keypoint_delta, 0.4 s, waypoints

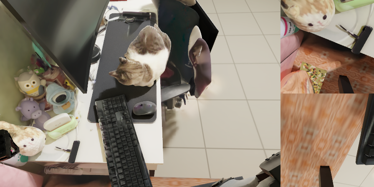R 12 599 -65, 1 99 11, -33 -10 94, 94. L -383 467 122, -7 98 18, 94 0 35, 36. Camera 695, -4 84 54, 100 5 0

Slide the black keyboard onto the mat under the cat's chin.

R494494505484512528476479529 L500500500504500502496500499
